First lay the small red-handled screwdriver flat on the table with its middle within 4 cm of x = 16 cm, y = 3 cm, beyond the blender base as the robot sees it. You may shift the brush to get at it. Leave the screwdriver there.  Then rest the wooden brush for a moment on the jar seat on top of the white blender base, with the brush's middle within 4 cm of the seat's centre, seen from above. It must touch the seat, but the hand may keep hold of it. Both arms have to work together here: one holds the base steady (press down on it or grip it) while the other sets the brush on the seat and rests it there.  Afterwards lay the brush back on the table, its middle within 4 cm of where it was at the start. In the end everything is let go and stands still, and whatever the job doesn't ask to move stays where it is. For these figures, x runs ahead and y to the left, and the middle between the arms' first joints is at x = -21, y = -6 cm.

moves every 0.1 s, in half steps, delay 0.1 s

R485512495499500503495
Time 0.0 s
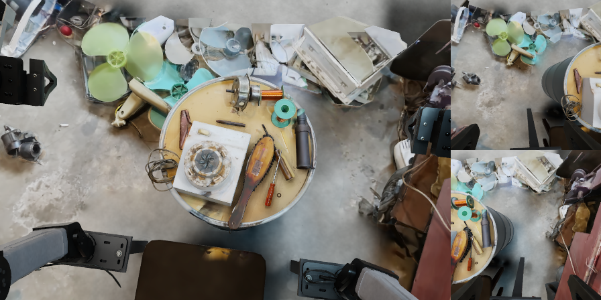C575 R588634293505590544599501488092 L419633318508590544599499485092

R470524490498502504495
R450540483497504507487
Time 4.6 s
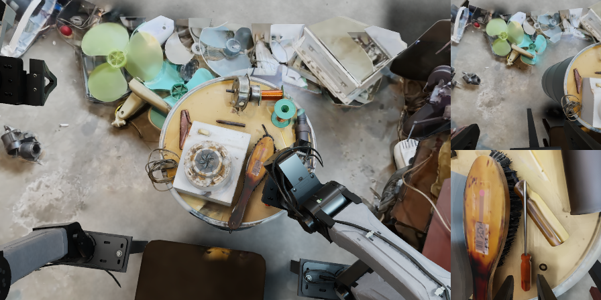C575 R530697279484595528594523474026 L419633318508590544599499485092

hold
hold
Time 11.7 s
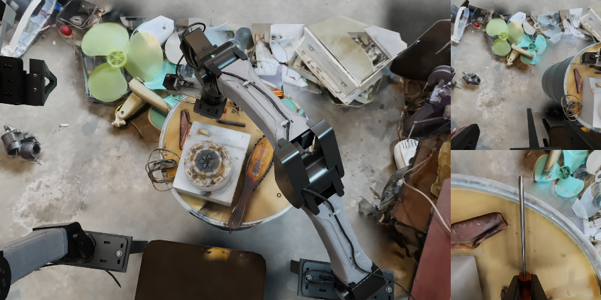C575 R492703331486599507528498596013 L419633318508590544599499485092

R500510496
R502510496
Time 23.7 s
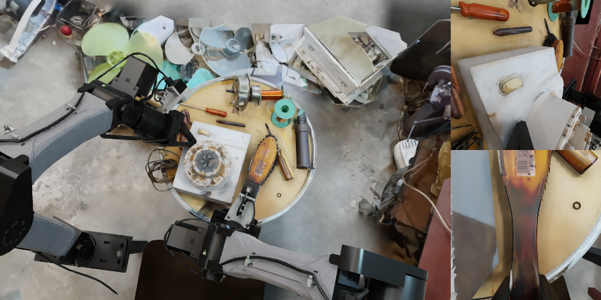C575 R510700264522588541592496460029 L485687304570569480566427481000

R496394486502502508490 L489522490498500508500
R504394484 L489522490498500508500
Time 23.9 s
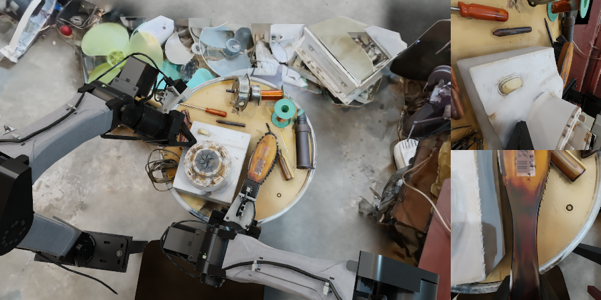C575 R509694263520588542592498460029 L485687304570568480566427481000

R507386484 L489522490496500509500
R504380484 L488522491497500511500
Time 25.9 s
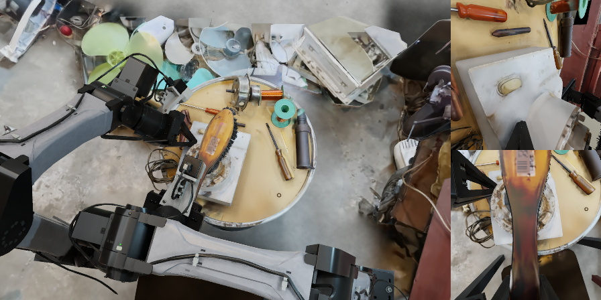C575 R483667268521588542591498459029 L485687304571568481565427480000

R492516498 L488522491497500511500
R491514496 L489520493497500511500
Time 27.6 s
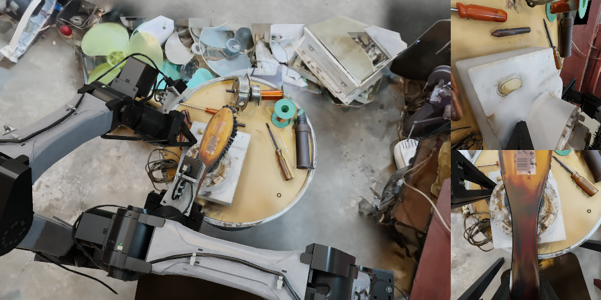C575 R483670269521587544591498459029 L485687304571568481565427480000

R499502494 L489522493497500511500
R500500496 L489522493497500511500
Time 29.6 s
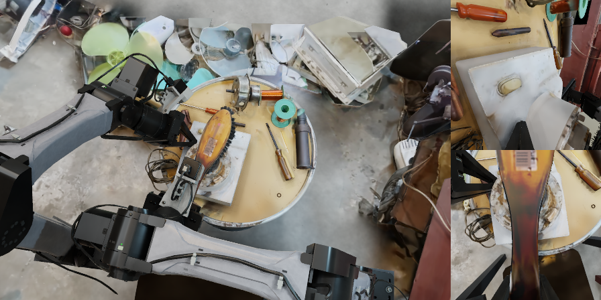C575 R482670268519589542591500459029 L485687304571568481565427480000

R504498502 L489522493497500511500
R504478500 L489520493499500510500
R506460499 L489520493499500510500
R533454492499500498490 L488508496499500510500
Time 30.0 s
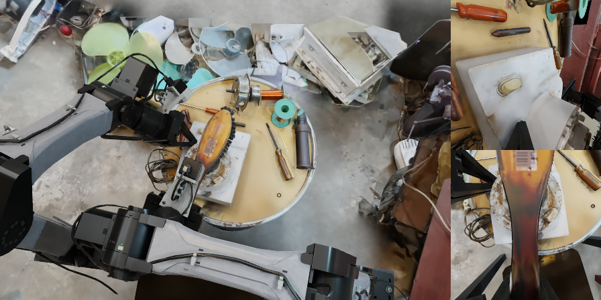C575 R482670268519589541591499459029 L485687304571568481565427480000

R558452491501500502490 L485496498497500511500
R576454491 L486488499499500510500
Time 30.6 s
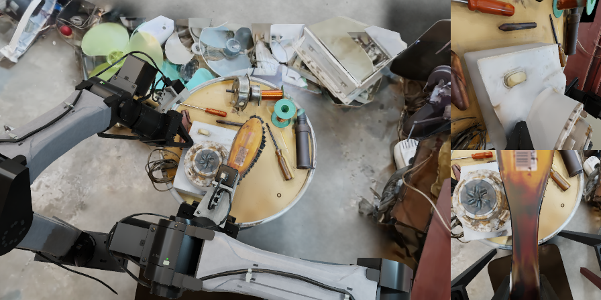C575 R499664261520591536591496460029 L482686303567571479569429483000

R533512515509500507490 L458432516
R522540522509500507490 L443426513
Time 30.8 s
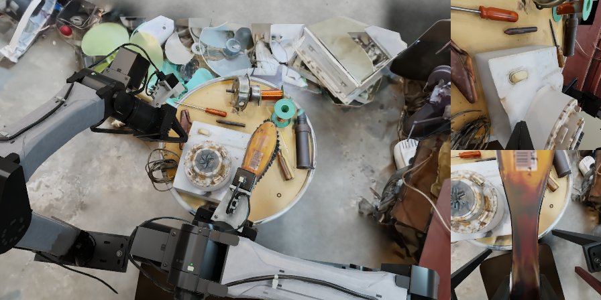C575 R505664260520592535592495460029 L480684305567571479569430483000

R529562520508502505490 L430414519505502497500
R510538524510502508490 L446426511507504496500
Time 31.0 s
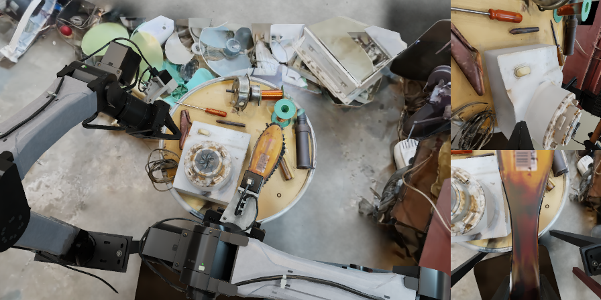C575 R509669259522592534592493460029 L475681307567572480570430484000

R490542530512502512490 L450428502505506497500
R476552533513500513490 L447428497502506496500
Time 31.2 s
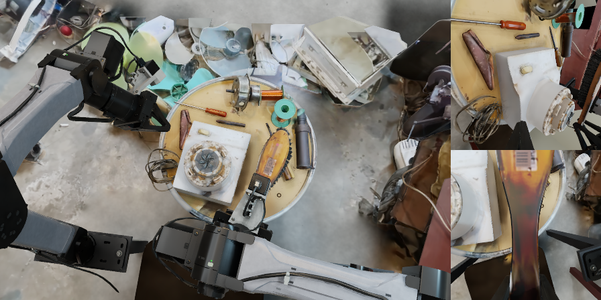C575 R512673258522592533591492460029 L471677309567572481570431484000

R478574534513500511490 L439420507504506495500
R477554535513500511490 L449434505504504495500
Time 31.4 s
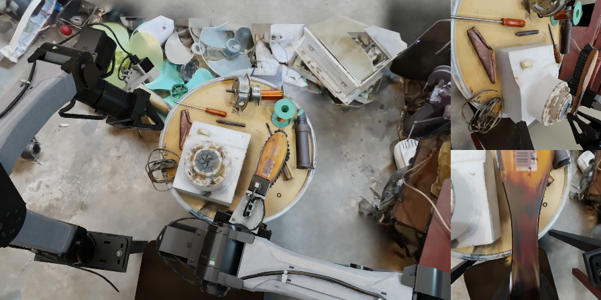C575 R512678259522592533591493460029 L467674310567572481570431483000

R471556536513502511490 L462448495501506497500
R471558536513502511490 L471460487496506498500
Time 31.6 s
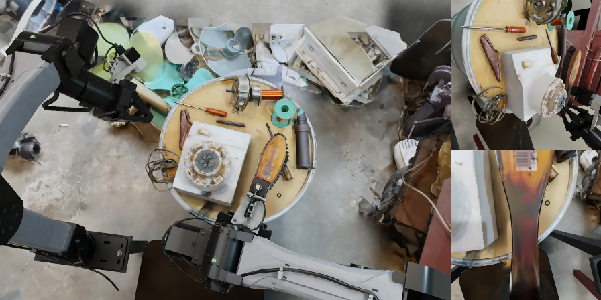C575 R512683259520592533592494460029 L463669312567572483570431482000

R477568535513502506490 L473460493
R480560533511502503490 L476466498
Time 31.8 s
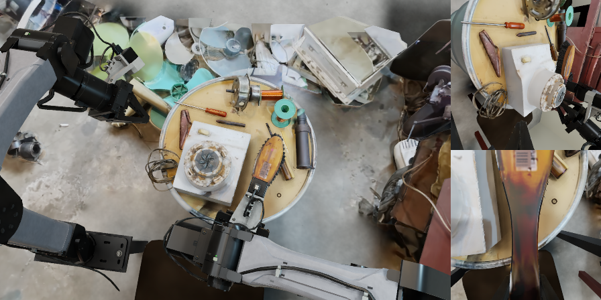C575 R511688259518593533592496460029 L461668311567572481569430481000

R477550535511502503490 L484474496
R477540535512502504490 L490478495
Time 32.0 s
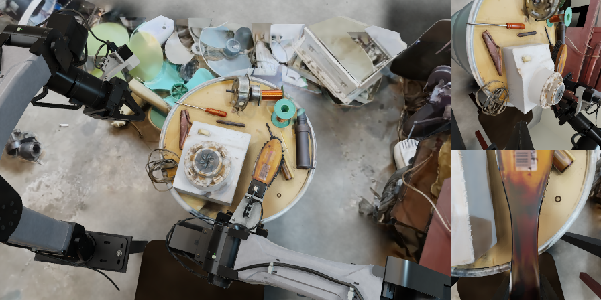C575 R511692260518593533592496460029 L460667312567572481569430481000

R482538532513500502490 L492478495
R485534530512500500490 L495480499
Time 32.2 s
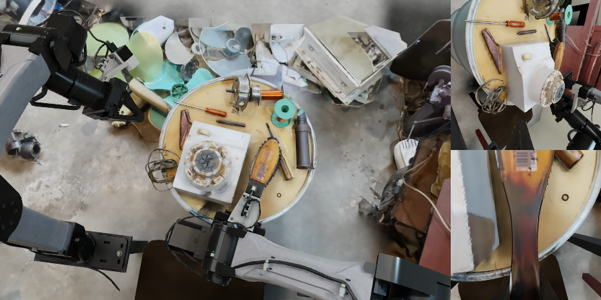C575 R510695260517593533592497460029 L459667311567572480569430481000

R488530531512502500490 L493480500
R488522531512502500490 L494480501
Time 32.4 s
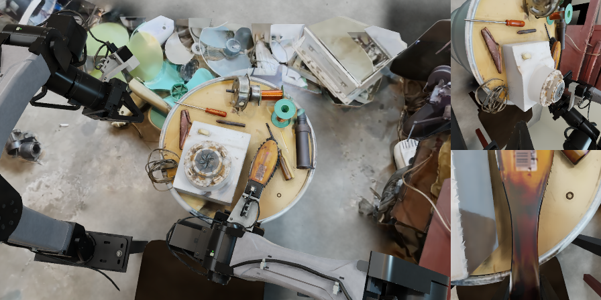C575 R510697260517593533592497460029 L459666311567572480569430481000

R491522528512502500490 L496482500
R491524528511502498490 L498488497
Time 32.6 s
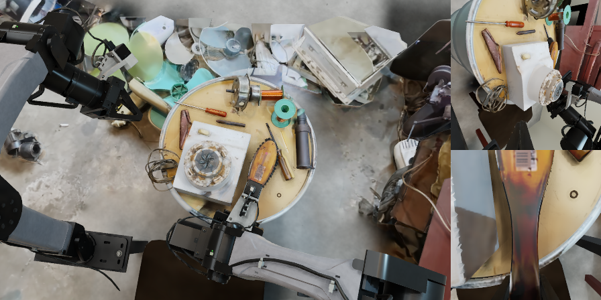C575 R509698261516593534592498460029 L459665312567572481569430480000

R495526526511502498490 L500494496
R493524527511502498490
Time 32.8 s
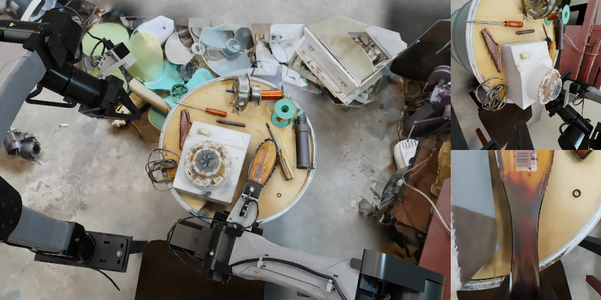C575 R509700261516593534592498460029 L458664311567571480569430481000

R495516526511502498490
R493512527511502498490
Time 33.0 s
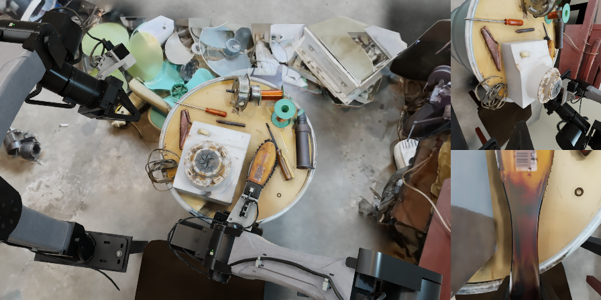C575 R509701261516593534592498460029 L458664311567571479569430481000

R495510526510502497490 L502498503
R496510528510502497490 L502498503
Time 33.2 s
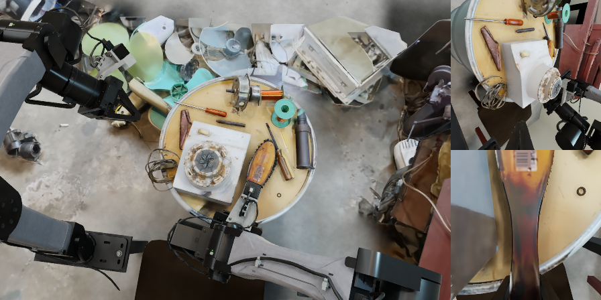C575 R509701261516593534592499460029 L458664311567571479569430481000

R498508527510502497490
R497508525510502497490
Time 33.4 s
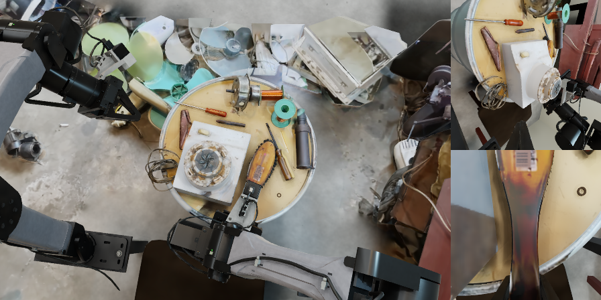C575 R509701261516593534592499460029 L458664311567571480569430481000

R496504524511502498490
R494502518509500499490
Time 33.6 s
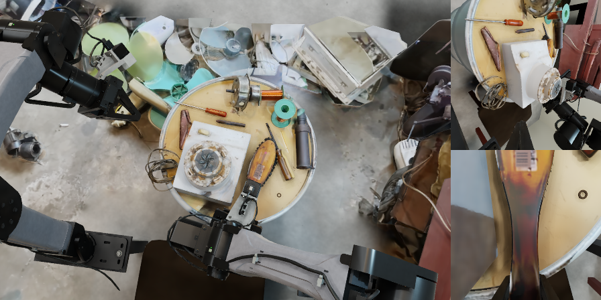C575 R509702262517592535592498460029 L458664311567571480569430481000

R494498513
R495496508
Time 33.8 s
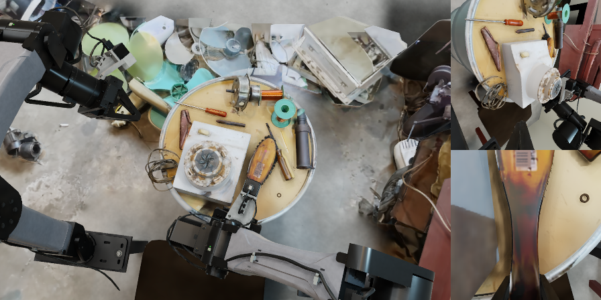C575 R509703263518591536592499460029 L458664311567571480569430481000

R496496505
R498496504
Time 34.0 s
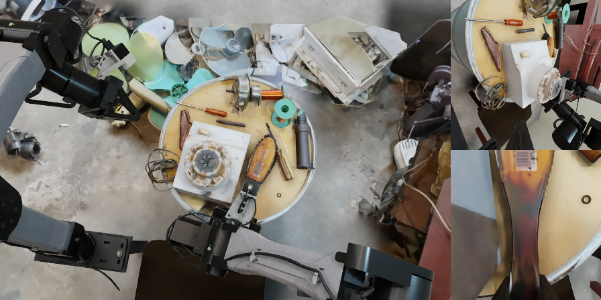C575 R509703264517591537592499460029 L458664311567571480569430481000

R498496504
R498496504
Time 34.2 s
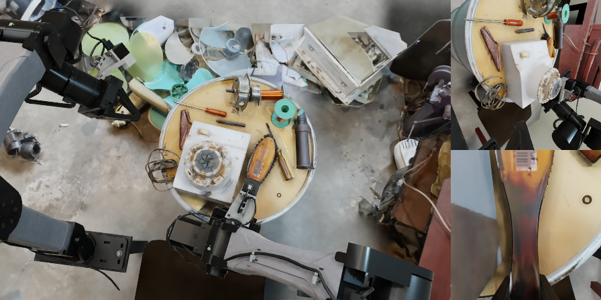C575 R509703264517591537592499460029 L458664311567571480569430481000

R499496503
R498496501
hold
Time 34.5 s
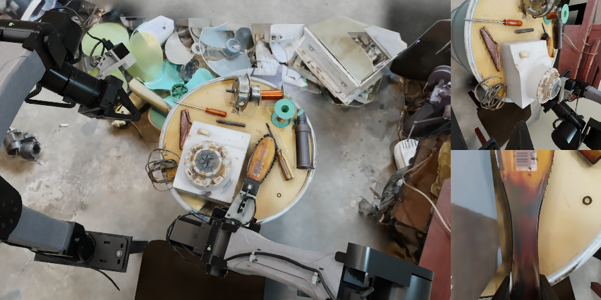C575 R509703264517591538592499460029 L458664311567571480568430481000

hold
hold
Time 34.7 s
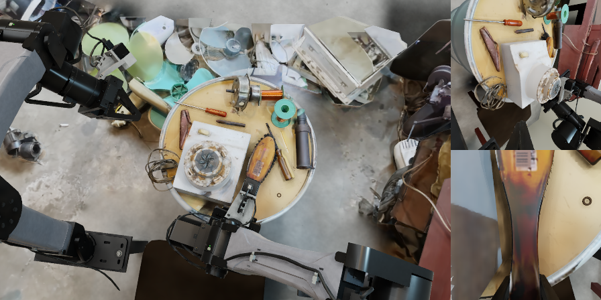C575 R509702264517591538592499460029 L458664311567571480568430481000

hold
hold
hold
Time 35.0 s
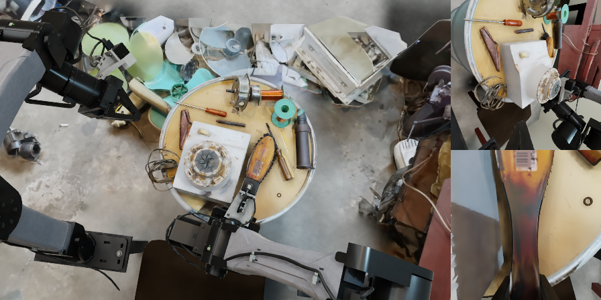C575 R508702264517591538592500460029 L458664311567571480568430481000

hold
R502500499499500498517
R502500499499500498517
R502500499499500498516
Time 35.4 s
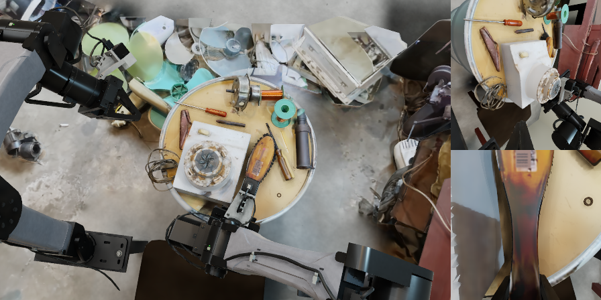C575 R508702264517591538592500460037 L458664311567571480568430481000

R504502495
R506504494
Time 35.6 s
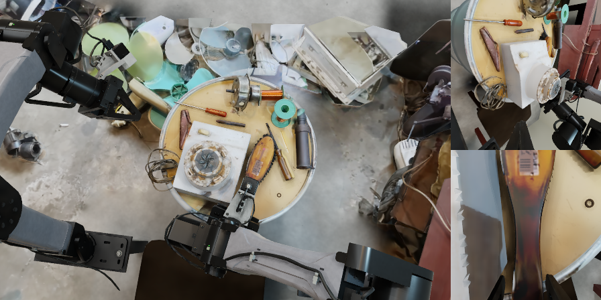C575 R508702265517591539592501460045 L458664311567571480568430481000

R506504494
R502488487
R500472481
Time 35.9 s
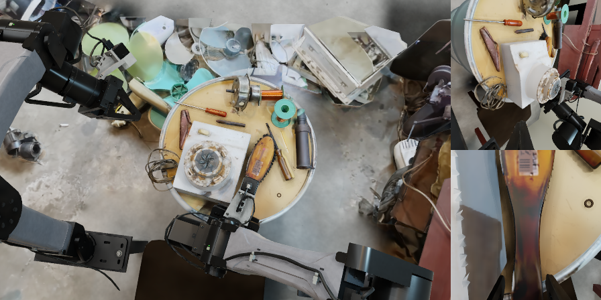C575 R508702265517590539592500460045 L458664311567571480568430481000

R503442470
R506418459
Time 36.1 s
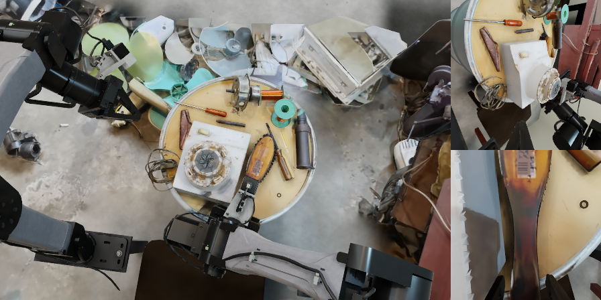C575 R508700264518590539592498460045 L458664311567571480568430481000

R535396458
R564384464499504505500
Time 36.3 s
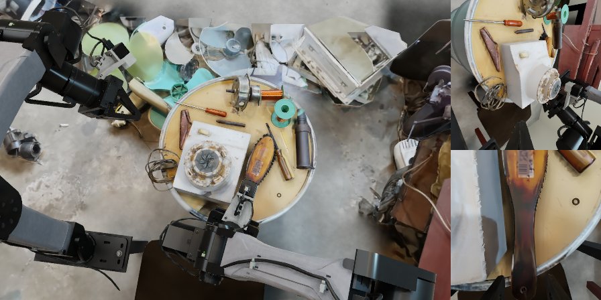C575 R508695262518590539592498461045 L458664311567571480568430481000

R591388469
R598398469
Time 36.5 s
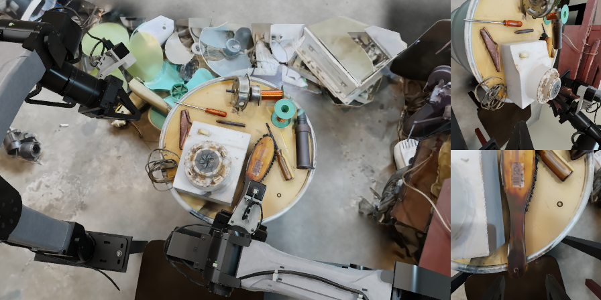C575 R512686260516590540592501461045 L458664311568571480568430481000

R584424473495504496500
R568444478495502496500
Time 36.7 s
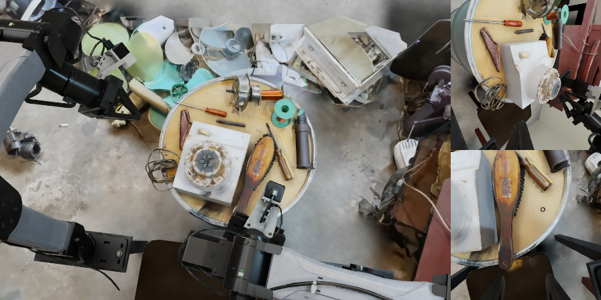C575 R518678258516590540592502460045 L458664311568571480568430481000

R542468484495502496500
R523482488
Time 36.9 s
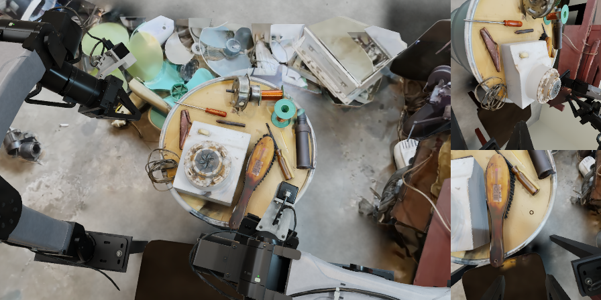C575 R523674257517590539592500460045 L458664311568571480568430481000

R511488491
R505490492
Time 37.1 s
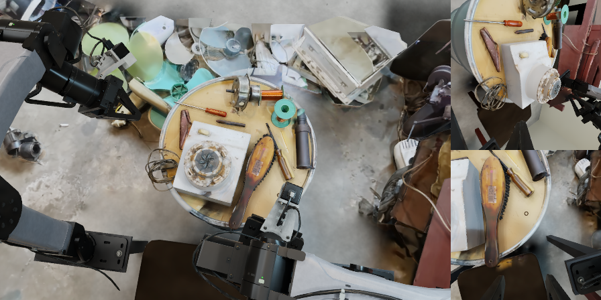C575 R524673257519590539592497460045 L458664311568571480568430481000

R503490493499502505500
R501492495499502505500
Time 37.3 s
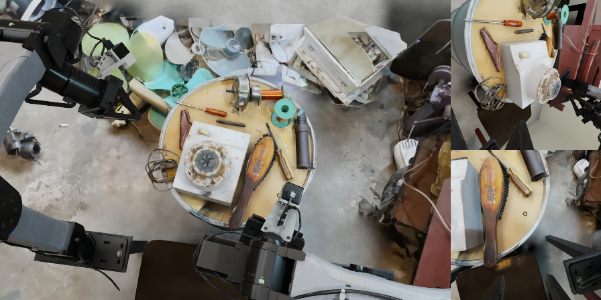C575 R524673256520590539592497460045 L458664311568571480568430481000

R501492495499502505500
R501494495499502505500
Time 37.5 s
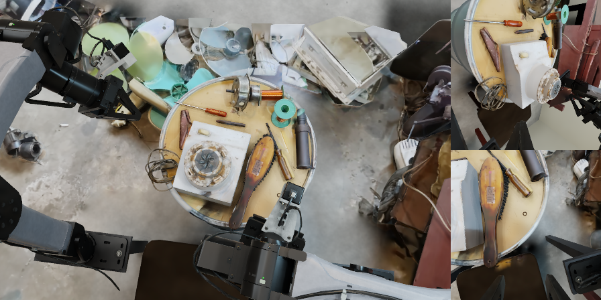C575 R525673256519590539592497460045 L458664311568571480568430481000

R500496496
hold
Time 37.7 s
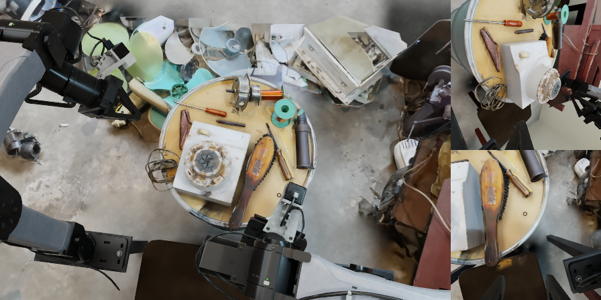C575 R525672256518590539592499460045 L458664311568571480568430481000

hold
hold
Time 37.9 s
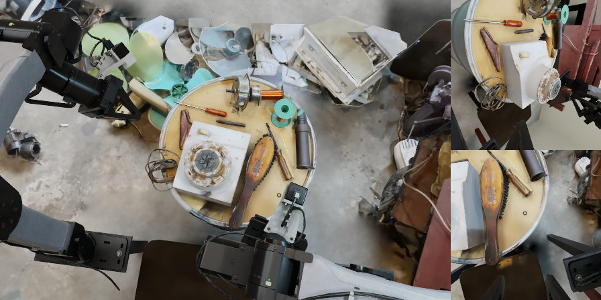C575 R525672256518591538591499459045 L458664311568571480568430481000

hold
hold
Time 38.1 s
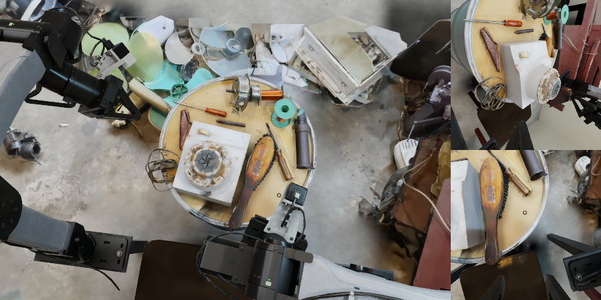C575 R525672256518591538591499459045 L458664311568571480568430481000

hold
hold
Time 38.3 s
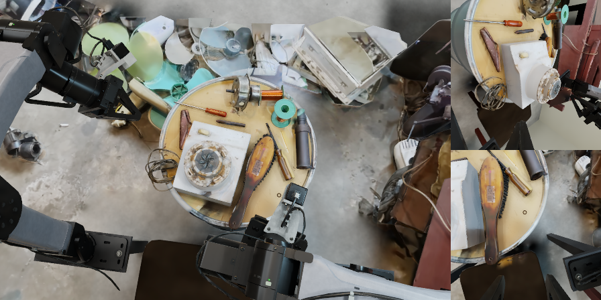C575 R525672256518591538591499459045 L458664311568571480568430481000

hold
hold
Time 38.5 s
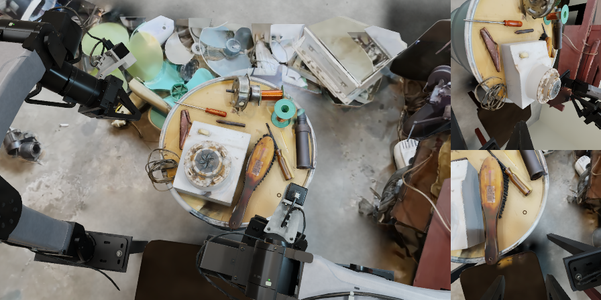C575 R525672256518591538591499459045 L458664311568571480568430481000

hold
hold
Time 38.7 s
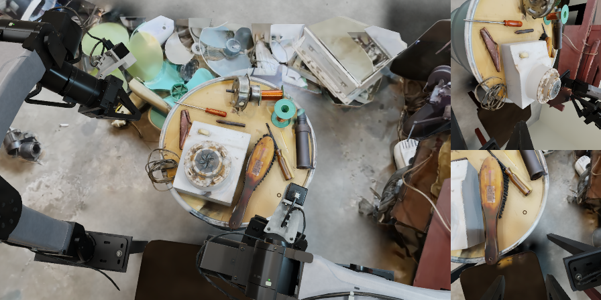C575 R525672256518591538591499459045 L458664311568571480568430481000

hold
hold
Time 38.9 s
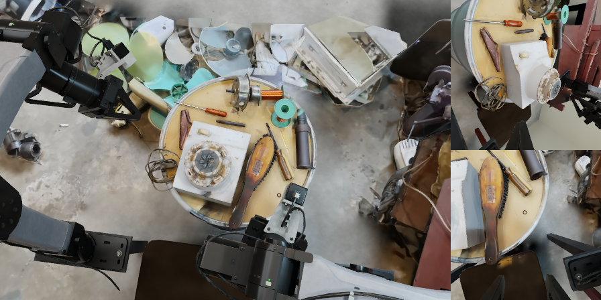C575 R525672256518591538591499459045 L458664311568571480568430481000

hold
hold
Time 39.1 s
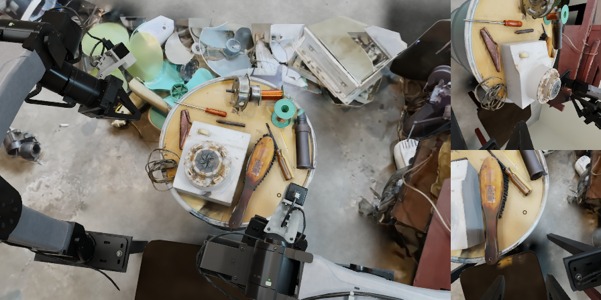C575 R525672256518591538591499459045 L458664311568571480568430481000

hold
hold
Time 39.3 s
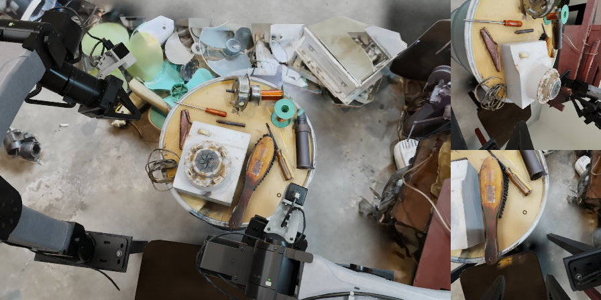C575 R525672256518591538591499459045 L458664311568571480568430481000

done
